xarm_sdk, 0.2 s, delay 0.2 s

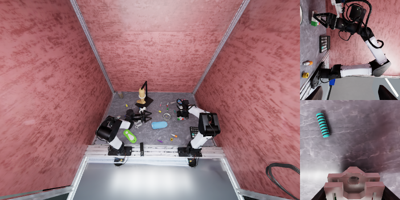R 344 -294 37, 21 3 -98, 1 -100 -3, 63. L 252 44 190, 9 -100 2, 10 2 100, 74. Camera -130 52 873, 64 0 -77, 1 -100 1
right.set_servo_cartesian([344.3, -294.3, 36.7, -178.4, -12.3, 0.5])
right.set_gripper_position(571)
left.set_servo_cartesian([251.5, 44.3, 189.9, 89.1, 5.6, 5.0])
left.set_gripper_position(670)

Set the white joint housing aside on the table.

right.set_servo_cartesian([330.7, -297.7, 24.4, -178.5, -9.1, -0.5])
right.set_gripper_position(196)
left.set_servo_cartesian([251.5, 44.2, 189.7, 89.1, 5.6, 5.0])
left.set_gripper_position(668)
